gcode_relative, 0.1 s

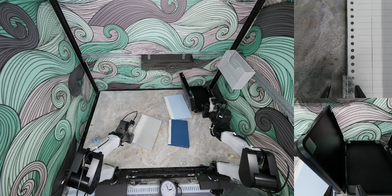R 395 -329 202, 97 9 -24, 8 -100 -1, 27. L 257 222 28, 41 -18 -89, -40 -91 -1, 28. Camera -103 95 889, 64 -1 -76, -2 -100 -1

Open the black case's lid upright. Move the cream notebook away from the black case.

T1 G91 G1 X-5.1 Y7.8 Z-1.5 A0.1 B1.3 C-0.1 S28.0
T2 G91 G1 X-0.3 Y-0.1 Z-0.5 A0.0 B0.2 C-0.3 S28.0
